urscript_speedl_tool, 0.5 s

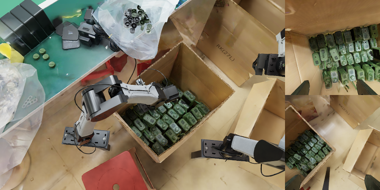R 440 611 327, 6 88 47, 100 -2 -9, 92. L 21 937 304, -18 94 30, 85 0 52, 69. Camera 1487, 0 94 34, 100 0 0

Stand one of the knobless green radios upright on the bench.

speedl(in_tool([0.000, 0.000, 0.000, 0.00, 0.00, 0.00]), a=5) # right
rq_move(0) # right
speedl(in_tool([-0.053, 0.012, 0.110, 0.04, -0.02, -0.13]), a=5) # left
rq_move(66) # left
